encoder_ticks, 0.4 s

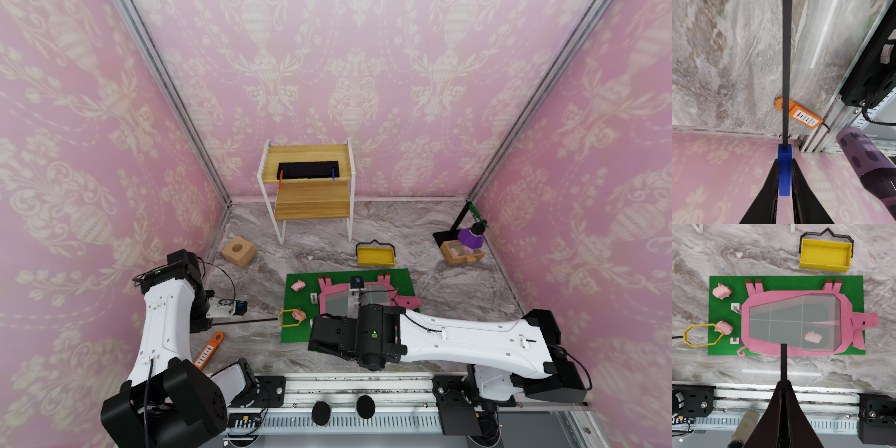R joints 82 99 90 -76 27 78, 125 15 192, 46 2 -89, 4 -100 0, 6. L joints 29 70 54 -74 -13 109, 143 427 133, -9 21 -97, -98 -18 6, 13. Camera -51 64 797, 63 0 -77, 0 -100 0
2983,3173,3076,1188,2360,2931,6,2378,2844,2668,1210,1898,3284,13

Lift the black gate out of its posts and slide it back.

2983,3173,3076,1188,2360,2931,0,2370,2885,2693,1249,1928,3289,0
